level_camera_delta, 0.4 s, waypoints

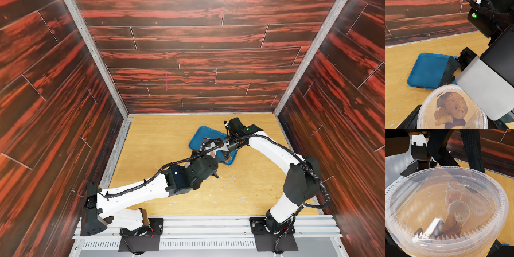R 71 653 362, -86 42 -29, -37 -14 92, 65. L 62 597 346, 37 43 82, 92 -7 -38, 65. Camera 881, -1 77 64, 100 1 0

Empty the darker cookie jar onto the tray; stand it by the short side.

R497500497499500501485 L501491493503511506460
